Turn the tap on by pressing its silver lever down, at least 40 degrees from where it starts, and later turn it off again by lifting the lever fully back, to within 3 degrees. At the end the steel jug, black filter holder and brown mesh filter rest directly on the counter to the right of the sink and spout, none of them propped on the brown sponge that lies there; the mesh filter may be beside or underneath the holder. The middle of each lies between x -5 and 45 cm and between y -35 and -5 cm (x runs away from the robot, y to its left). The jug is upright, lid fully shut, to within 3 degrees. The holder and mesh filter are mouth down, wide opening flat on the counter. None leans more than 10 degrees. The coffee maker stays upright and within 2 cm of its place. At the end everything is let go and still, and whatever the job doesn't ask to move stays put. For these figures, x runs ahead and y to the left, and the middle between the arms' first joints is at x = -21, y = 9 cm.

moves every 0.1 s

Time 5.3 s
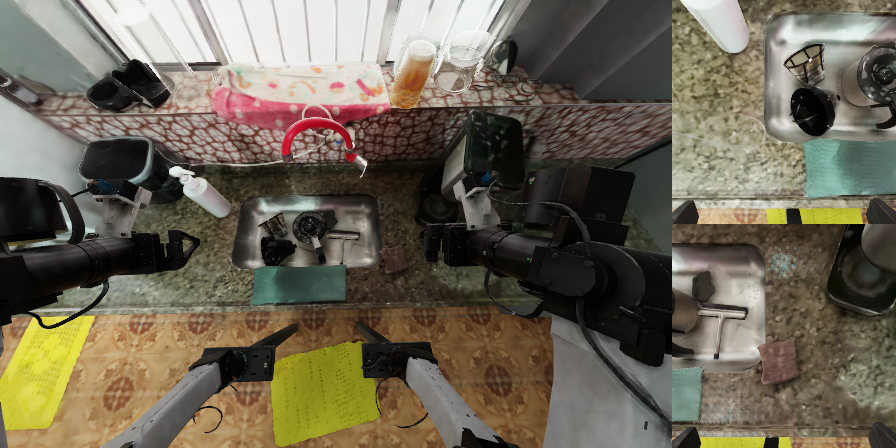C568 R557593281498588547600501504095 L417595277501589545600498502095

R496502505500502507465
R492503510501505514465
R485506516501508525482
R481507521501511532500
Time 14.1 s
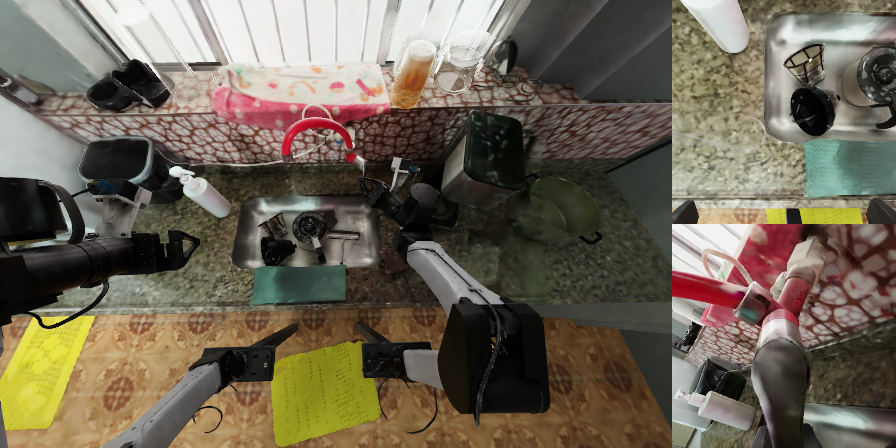C568 R519615332437513576555577532018 L417595277501589545600498502095

R499502498
R499502498
R499502498
R499502498
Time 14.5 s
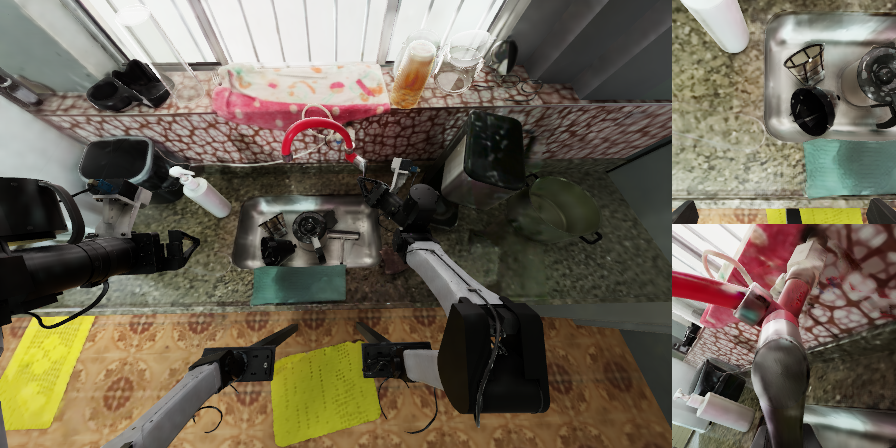C568 R519615332437513577555577533018 L417595277501589545600498502095

R499502498
R499502498
R499502498
R499502498
R499502498
R499502498
R499502498
R499502498
R499502498
R499502498
R498501498495499504490
R498499498492500508490
R496497497486501514490
R495494496481502520490
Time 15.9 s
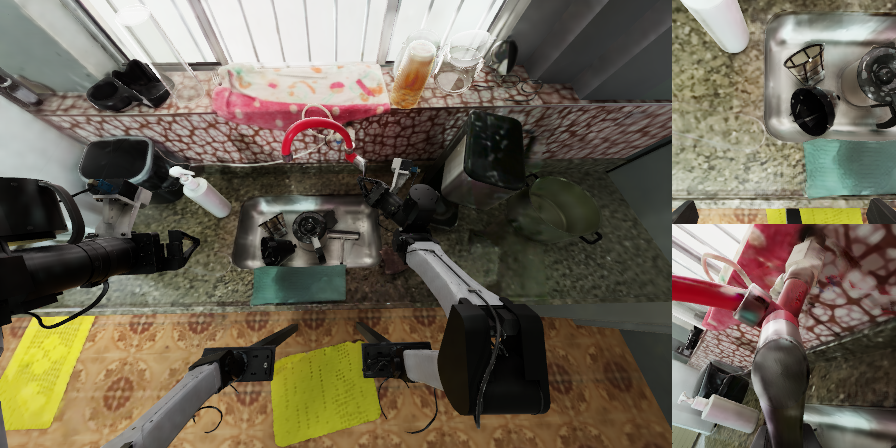C568 R518615332438512577552580529018 L417595277501589545600498502095

R495492496477503526490
R495490497473503530490
R495488497471503533490
R496486498469503535490
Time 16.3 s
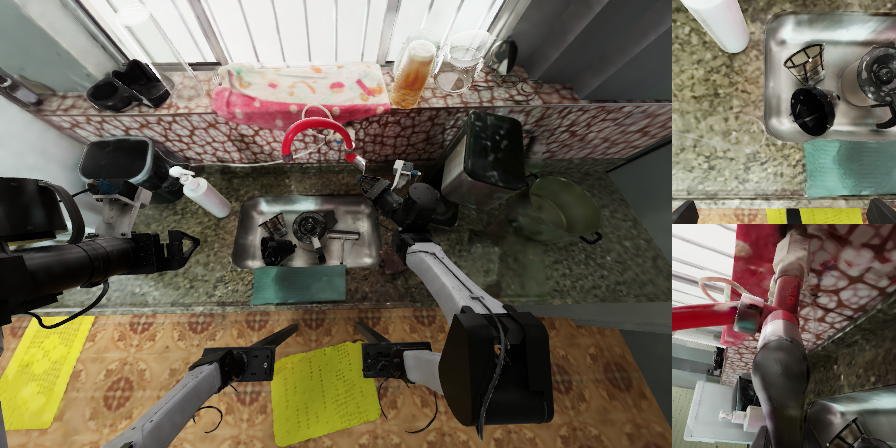C568 R517613331438513577531594510018 L417595277501589545600498502095

R497485500469504536490
R499484501469504536490
R500484502471504534490
R502483504472504532490
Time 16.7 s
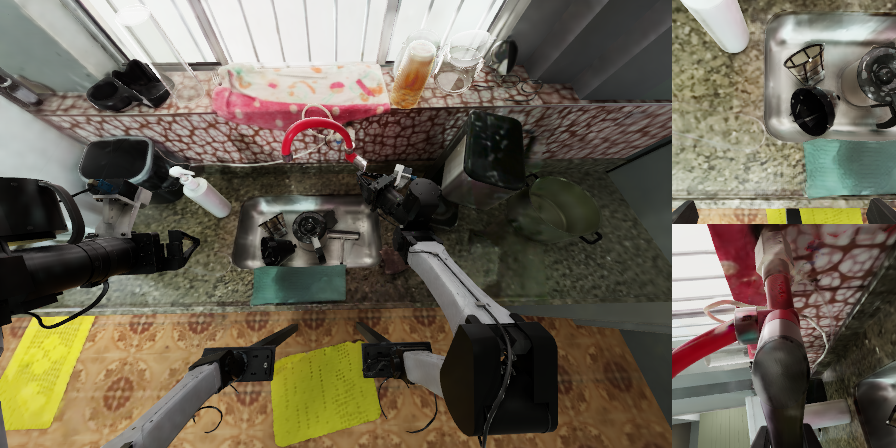C568 R516609331437513577502599485018 L417595277501589545600498502095

R503484505476503528490
R504484505480503524490
R504487505486502517490
R504489505491502511490
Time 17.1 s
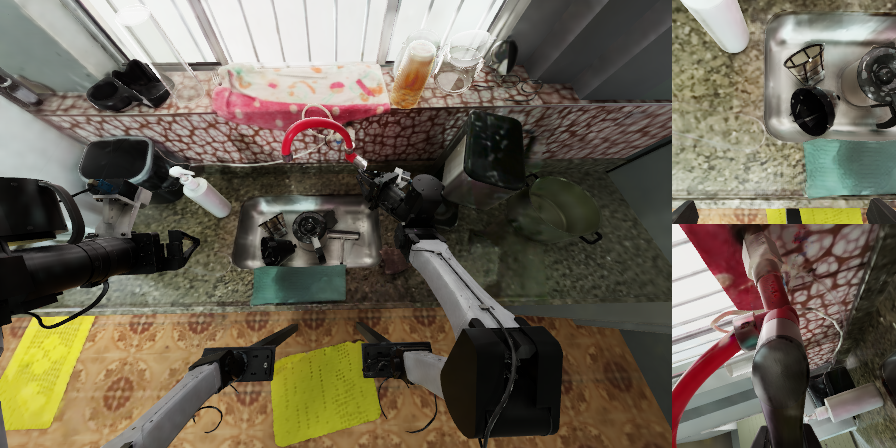C568 R516608331436514576488595472018 L417595277501589545600498502095

R503489505491502511490
R504490505491502510490
R504489505492502510490
R504490505492502510490
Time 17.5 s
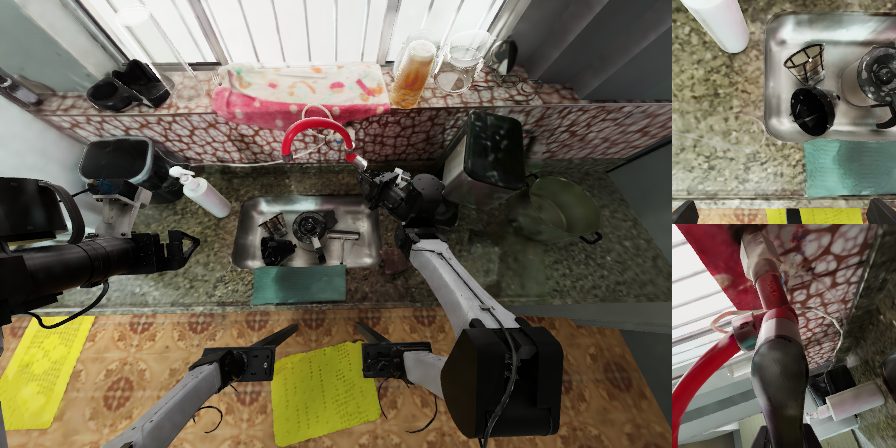C568 R516608331436514575487595471018 L417595277501589545600498502095

R504490505492502509490
R504490505493502509490
R503490505494503508490
R504490505495503508490
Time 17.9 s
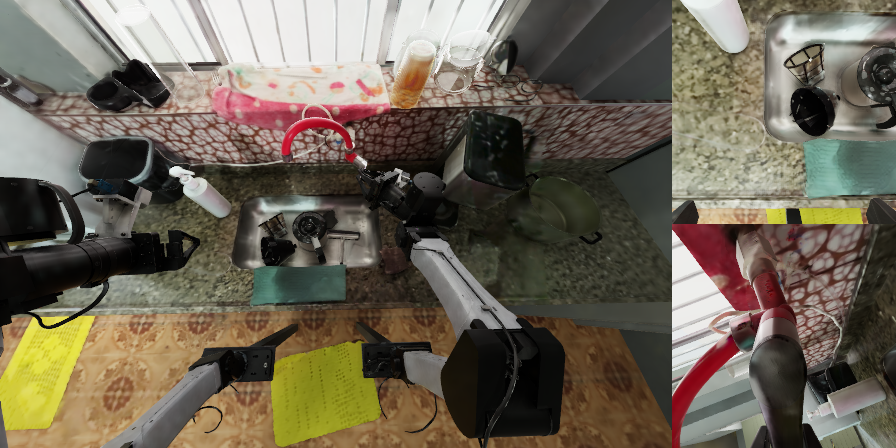C568 R516608331435515575485594469018 L417595277501589545600498502095

R504490505495503508540
R504490505495503508540
R504490505498503505530
R504492504501502502505
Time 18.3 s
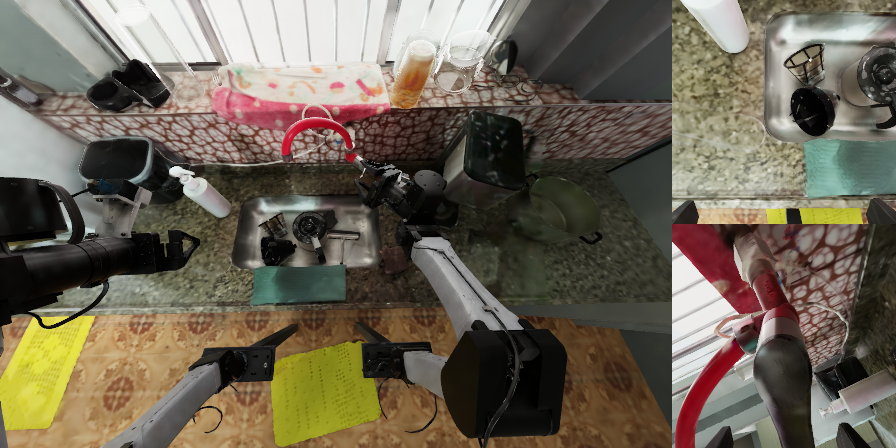C568 R516606332435515575478591464060 L417595277501589545600498502095

R503495503
R502497502
R501497501
R501498501
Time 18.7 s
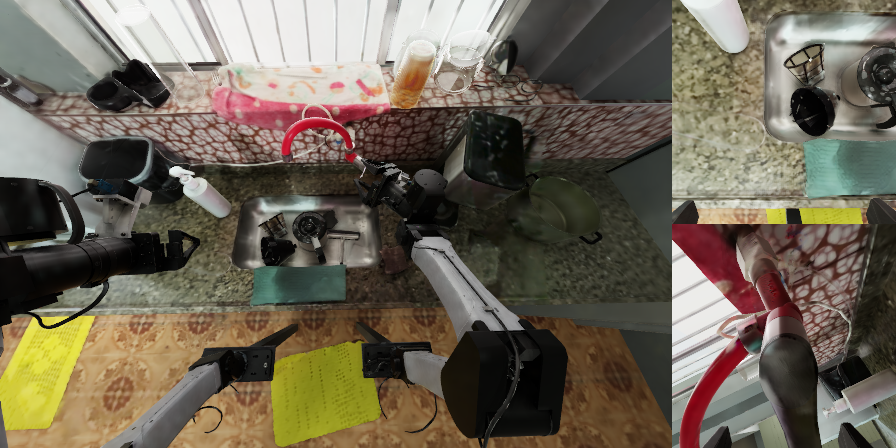C568 R516606332435514575477590463061 L417595277501589545600498502095

R501498501
hold
hold
hold
hold
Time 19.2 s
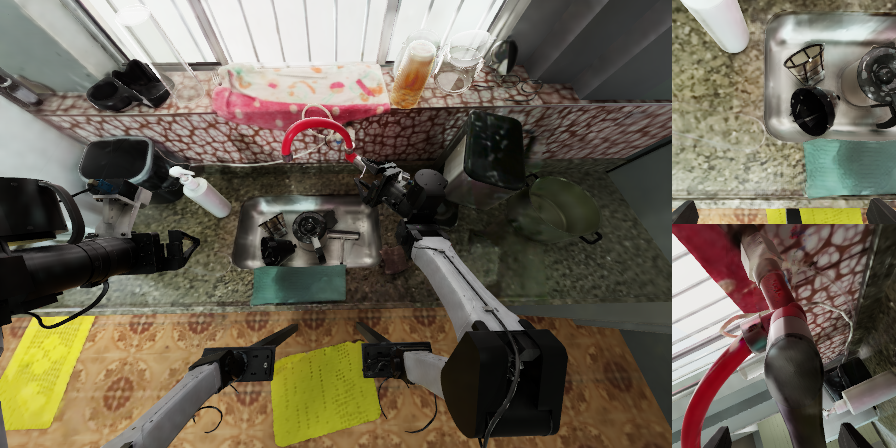C568 R516605332435513575478591465061 L417595277501589545600498502095

hold
hold
hold
R507499491499500500493
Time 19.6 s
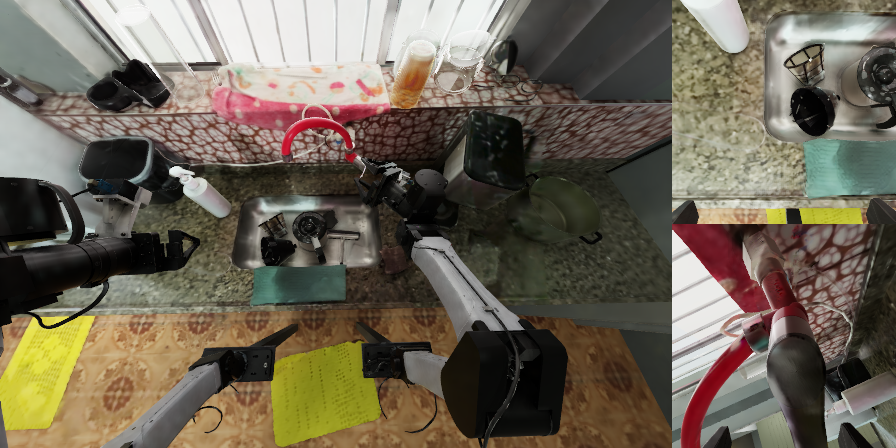C568 R516605332435513575479591466060 L417595277501589545600498502095

R514498482499500500493
R526496467
R534495453
R534498442499495497500
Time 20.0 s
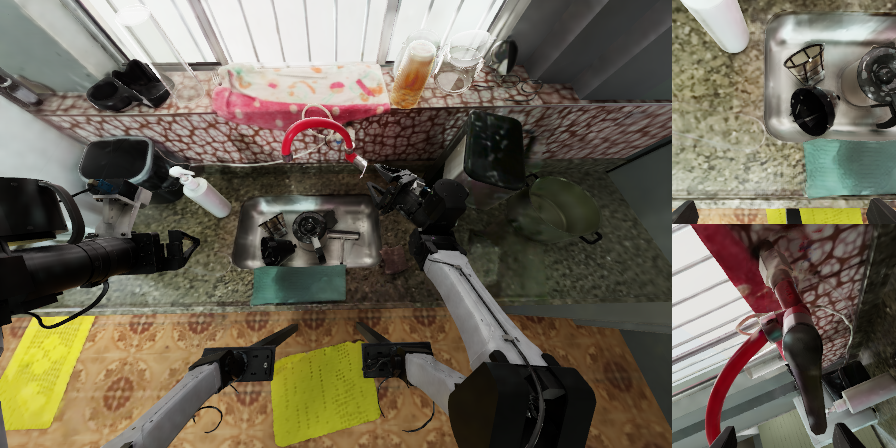C568 R526602324438512578478592468055 L417595277501589545600498502095

R530504435498491493500
R507519442497484484500
R486532451496479477500
R468543461495476472500
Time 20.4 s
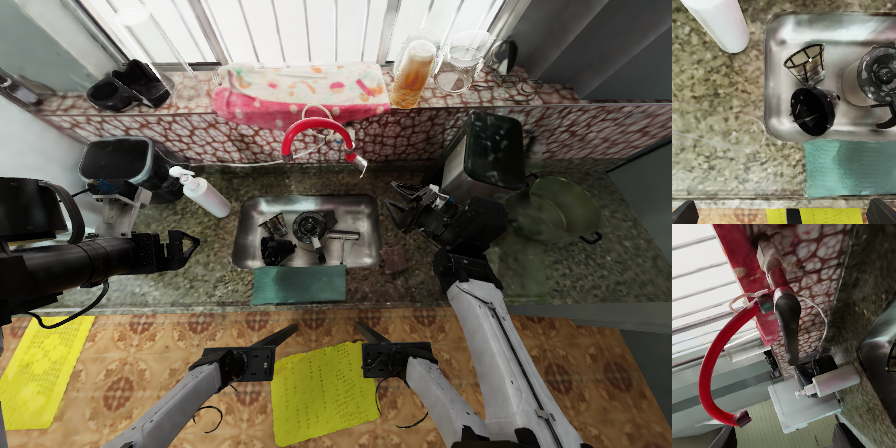C568 R532603311435521573497595470055 L417595277501589545600498502095

R463545466495475470500
R462541468498475468500
R466542471498476467500
R470545473497478467500
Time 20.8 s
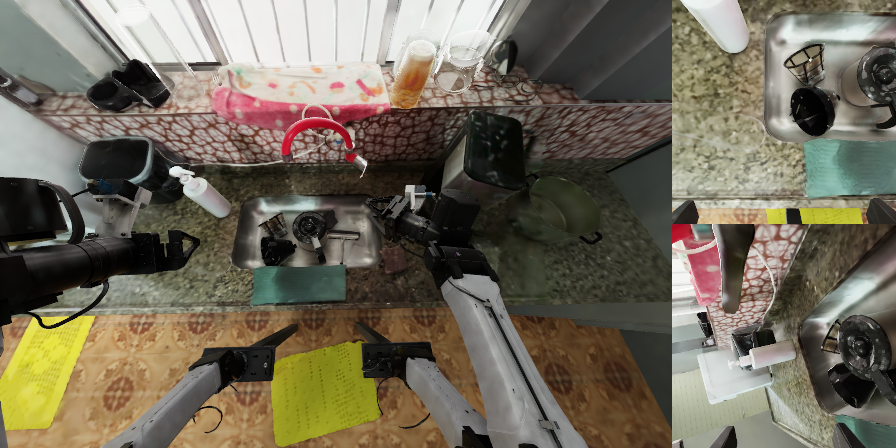C568 R520611304429541556534591476055 L417595277501589545600498502095

R473547473496480466500
R475546473497480466500
R476544473497480465500
R478543474498480465500
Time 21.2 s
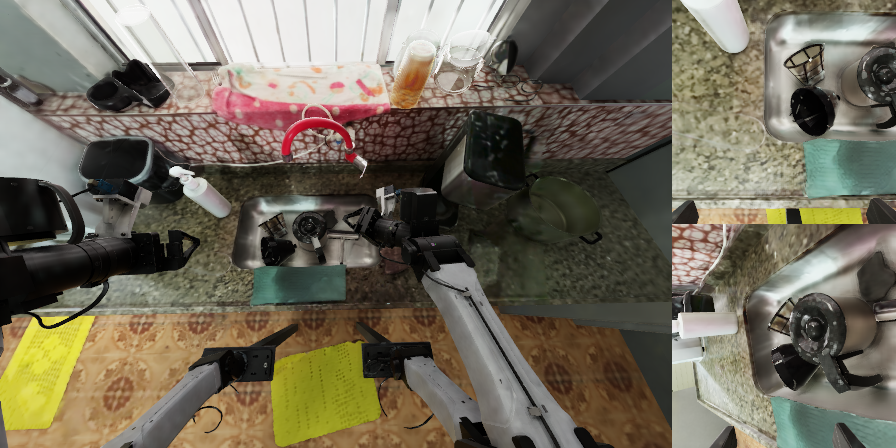C568 R509621298435563542566575489055 L417595277501589545600498502095

R479543474498481464500
R481542475498482465500
R483540477498483465500
R485539478499483464500
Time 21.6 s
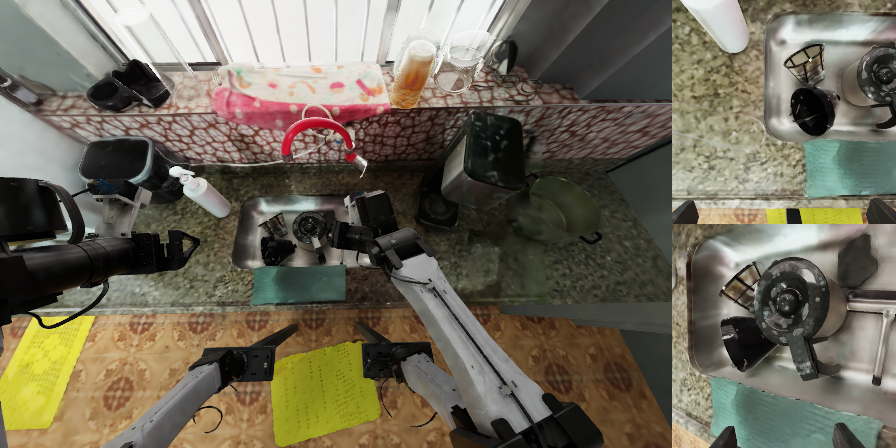C568 R500630293448579533585553506055 L417595277501589545600498502095

R485539478499483464500
R486541478499483463500
R487543479499483463500
R492550485499486467500
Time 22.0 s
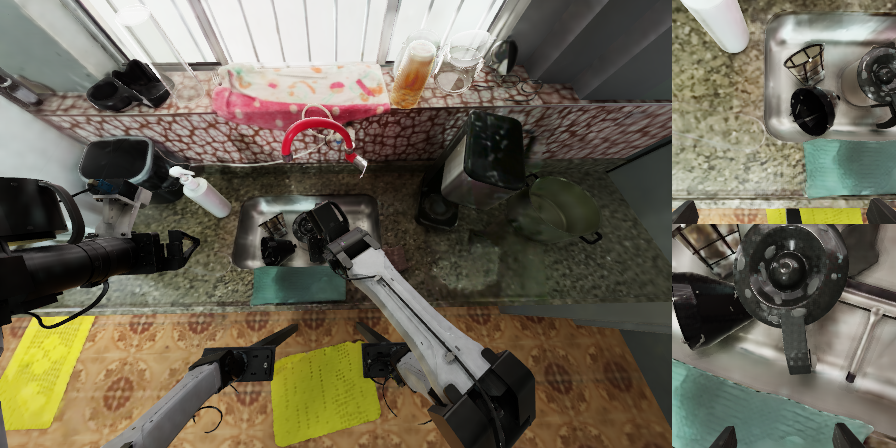C568 R489642288473593526594519529055 L417595277501589545600498502095

R496556491500489471500
R504552497499495480500
R506545503500498488500
R509528502500501493500
